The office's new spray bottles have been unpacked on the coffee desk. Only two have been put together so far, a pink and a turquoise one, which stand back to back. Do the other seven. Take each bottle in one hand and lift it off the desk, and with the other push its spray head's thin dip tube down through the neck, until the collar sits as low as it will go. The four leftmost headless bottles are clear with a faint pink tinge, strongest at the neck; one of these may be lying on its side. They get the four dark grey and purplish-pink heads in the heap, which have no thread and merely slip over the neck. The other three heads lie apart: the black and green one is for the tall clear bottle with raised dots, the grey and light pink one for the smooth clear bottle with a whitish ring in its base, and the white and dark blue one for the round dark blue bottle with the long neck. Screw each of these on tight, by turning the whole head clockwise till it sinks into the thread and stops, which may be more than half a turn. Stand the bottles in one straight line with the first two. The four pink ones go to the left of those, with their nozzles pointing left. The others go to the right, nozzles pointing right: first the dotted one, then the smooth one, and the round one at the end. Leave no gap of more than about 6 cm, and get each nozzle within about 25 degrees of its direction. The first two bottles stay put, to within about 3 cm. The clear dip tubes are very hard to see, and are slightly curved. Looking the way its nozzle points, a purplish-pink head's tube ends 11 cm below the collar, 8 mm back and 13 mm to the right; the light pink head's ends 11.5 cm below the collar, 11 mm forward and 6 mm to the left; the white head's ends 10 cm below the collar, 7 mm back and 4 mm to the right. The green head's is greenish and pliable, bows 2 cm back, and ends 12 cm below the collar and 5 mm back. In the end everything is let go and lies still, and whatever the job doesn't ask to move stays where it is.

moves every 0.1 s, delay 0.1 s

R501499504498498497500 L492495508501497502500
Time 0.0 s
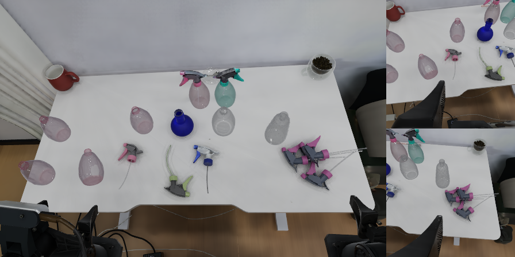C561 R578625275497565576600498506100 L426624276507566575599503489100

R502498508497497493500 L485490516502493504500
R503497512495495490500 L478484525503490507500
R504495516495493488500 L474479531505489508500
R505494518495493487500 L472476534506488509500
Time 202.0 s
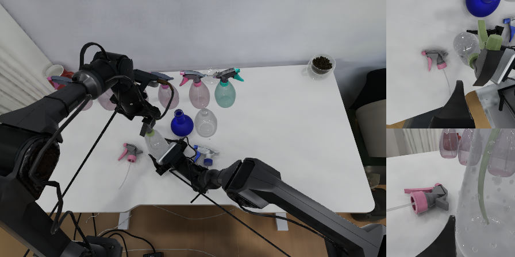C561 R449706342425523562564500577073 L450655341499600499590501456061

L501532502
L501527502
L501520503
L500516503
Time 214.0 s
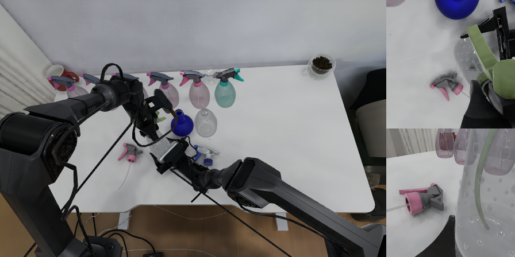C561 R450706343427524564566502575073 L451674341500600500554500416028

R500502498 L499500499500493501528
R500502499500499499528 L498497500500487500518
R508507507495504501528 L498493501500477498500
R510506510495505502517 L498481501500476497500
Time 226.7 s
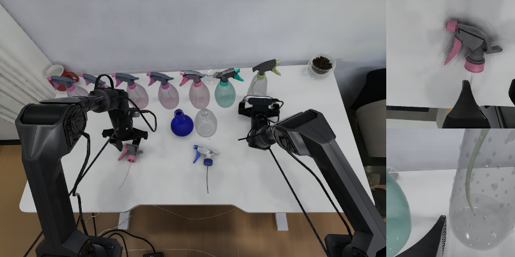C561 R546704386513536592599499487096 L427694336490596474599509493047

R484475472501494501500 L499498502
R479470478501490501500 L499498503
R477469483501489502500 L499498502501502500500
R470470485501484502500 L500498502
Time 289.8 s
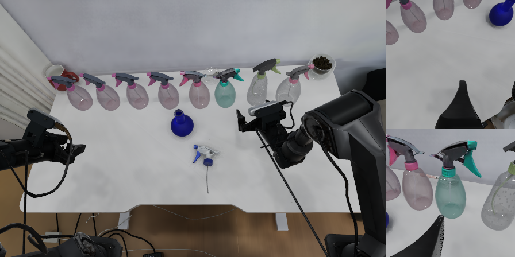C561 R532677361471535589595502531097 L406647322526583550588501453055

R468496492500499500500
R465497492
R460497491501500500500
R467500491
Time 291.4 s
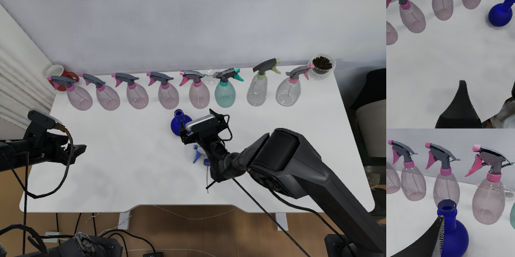C561 R486678355464527589593502537097 L407647322526582550588500453055

R480515494
R486516496498499498500
R489516497498499499500
R490517498
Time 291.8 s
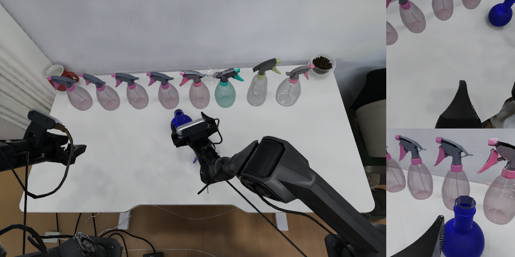C561 R480681355464526589593501537097 L407647322526582550588500453055

R491516497497499499500
R491514497497499498500
R492513497498499498500
R492513497
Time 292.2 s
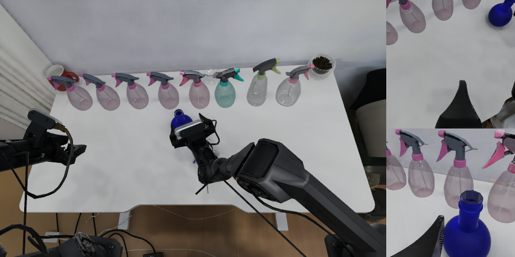C561 R478684356463527589593501538097 L407647322526582550588500453055

R492513496
R494511496
R495509495
R496507495
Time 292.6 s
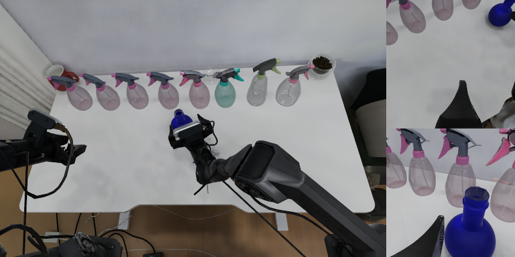C561 R477686356463526589593501538097 L407647322526582550588500453055

R497506495
R497506495
R497506495
R497505496
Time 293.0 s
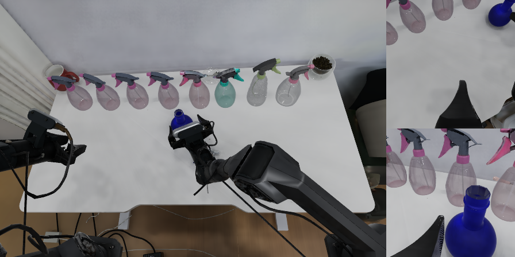C561 R476687356463527589593501538097 L407647322526582550588500453055

R498504498
R499502499
hold
hold
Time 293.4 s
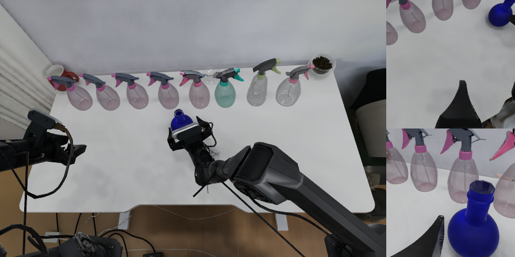C561 R476688355463529588592501538097 L407647322526582550588500453055

hold
R498507504
R495514508
R492524514
R492532519
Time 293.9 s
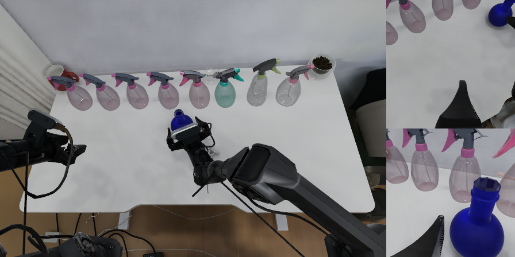C561 R474691356463528588592501539097 L407647322526582550588500453055

R495526518
R498524518
R497523519
R498517516
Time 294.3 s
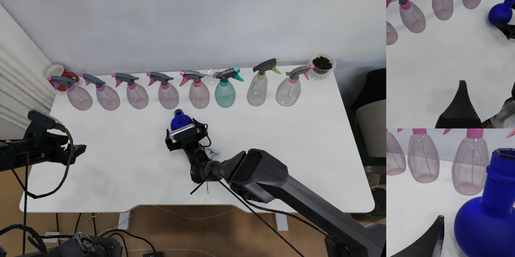C561 R471700361462529588592501539097 L407647322526582550588500453055

R500513512
R503507508
R503502506
R504500505500501500460
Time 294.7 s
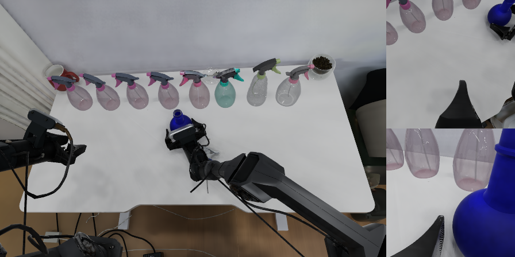C561 R470705363462529588592501539097 L407647322526582550588500453055

R504499505500501500460
R504499505500501500460
R504499505500501500460
R504499504500501500460
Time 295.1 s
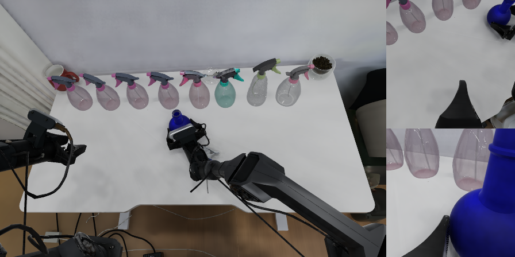C561 R470705363462529588592501539086 L407647322526582550588500453055

R503491503 L511504502498498501500
R502483501 L522508504495497502500
R508476499499500501490 L532512505492495502500
R512470498499500503490 L536515505491494503500
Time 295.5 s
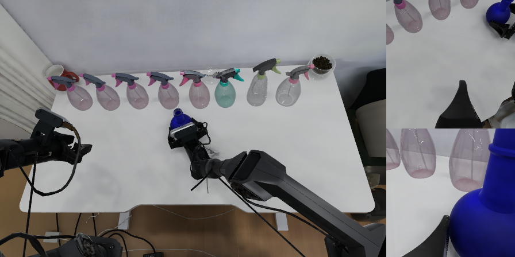C561 R472704364463530588592500539086 L412648323525584548589500454055

R516467498499500504490 L537516506491493504500
R511472499500499504490 L526512504493494503500
R514474498500499504490 L526511505493494503500
R519476496500499505490 L530514505492494503500
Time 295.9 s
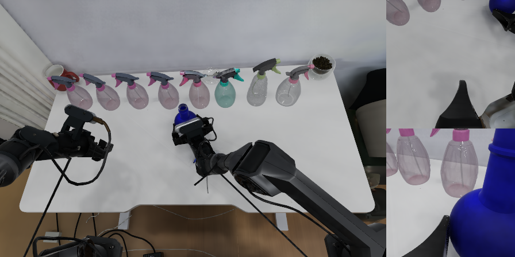C561 R477697363463533587593503538086 L424652324520589541591499459055

R525476495499499505490 L536516507491493503500
R519479497500499505490 L526512508494494503500
R520480497500499505490 L527511510495494503500
R522480496499499506490 L531513510494495504500
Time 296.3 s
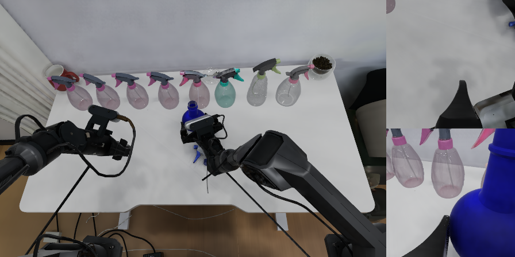C561 R485692361463535586593507537086 L434657323514594532593498464055

R526480494498499506490 L537515511493494504500
R519482496499499506490 L528511509494495503500
R520482496500498505490 L529512508494495503492
R522482495499498505490 L532514506492495503492
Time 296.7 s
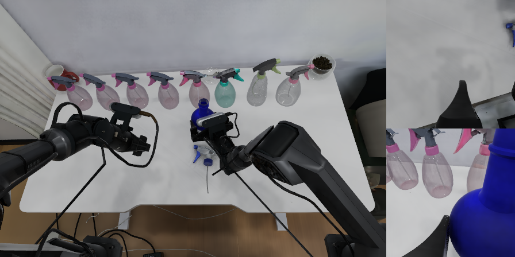C561 R494689360462536585592513536086 L445662326509596526595500469053

R527481494498498506490 L538516506491495504495
R520484495499499506490 L528513505493496503500
R520484495499499506490 L528513505493496503500
R522484494499498506490 L532515505492496504500
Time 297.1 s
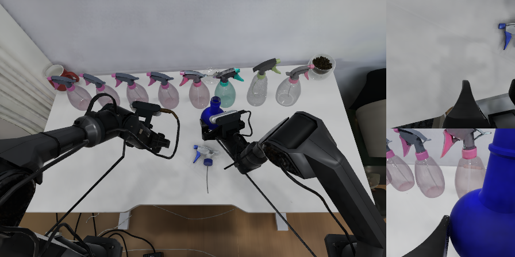C561 R502685358460538584592518536086 L456666327505598518596500473048

R527483493498498506490 L537517506491495504500
R520485495499498505490 L528514504493496504500
R520485495499498505490 L528515504493496504500
R522485493499498505490 L531516504492496504500
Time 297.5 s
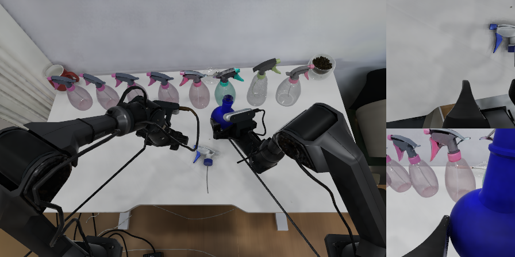C561 R511683356458539582591523535086 L466671328501599510597502477048

R527485492498498506490 L536519504491496504500
R520487494499499505490 L527515502493496503500
R520487494498499506490 L528516501493495503500
R523486493498498506490 L532518502492495503500
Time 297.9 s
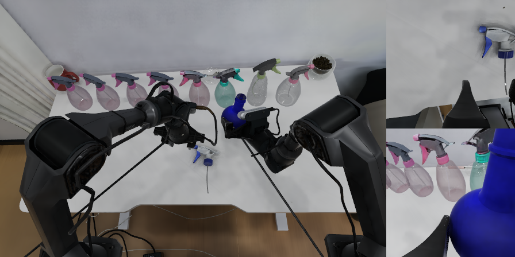C561 R520680355457540581590528534086 L476677330496600503598504480048

R528485493498498506490 L537521502491495503500
R520487494499498505490 L528517500492496503500
R517488494499498505490 L522517498493496503500
R514489494499498504490 L519517498494496502500
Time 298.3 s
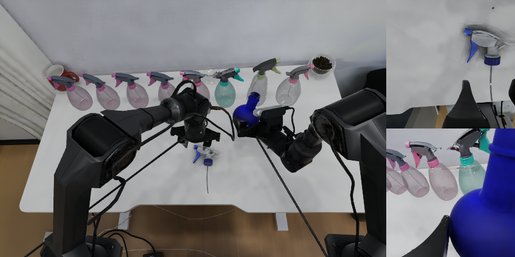C561 R529678353455541579589533533086 L486683331493600495598506484048

R514489494499498504490 L518517499495496502500
R512490494499498504490 L516515498495497502500
R509491494499498504490 L514512498496498502500
R507492495500498504490 L511510498496498501500
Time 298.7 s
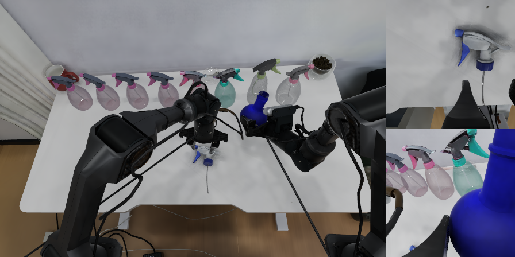C561 R535676352454542578587536532086 L492688331491599490599508486048

R505492496500499503490 L509508498497498501500
R502492496 L507506498498498501500
R502492496 L506507497
R503493496500498502490 L506508497498499501500
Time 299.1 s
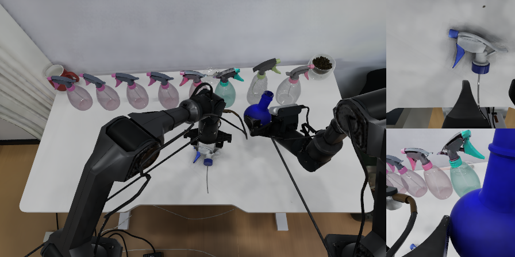C561 R537675351453542578587538532086 L494691331490599487599508487048

R504494496500498503490 L506509497
R502494496500499503490 L504507498
R500495496 L503504497
R498494496 L502502498
